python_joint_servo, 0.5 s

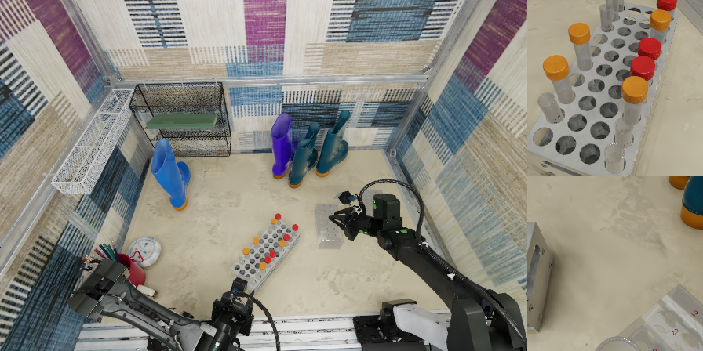R joints 5 65 34 -7 -35 -25, 306 -177 147, 57 63 -53, 74 -67 -1, 14. L joints -115 65 40 -71 -62 -95, 76 113 162, 81 -34 -47, -39 -92 -1, 35. Camera -107 58 887, 63 -1 -78, -3 -100 -1
right.servo_j([0.090, 1.141, 0.590, -0.121, -0.613, -0.433])
right.gripper.move(0.014)
left.servo_j([-2.015, 1.134, 0.704, -1.235, -1.089, -1.655])
left.gripper.move(0.035)

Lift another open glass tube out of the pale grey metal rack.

right.servo_j([0.121, 1.184, 0.598, -0.040, -0.585, -0.385])
right.gripper.move(0.011)
left.servo_j([-1.755, 1.009, 0.504, -0.651, -1.053, -1.080])
left.gripper.move(0.036)
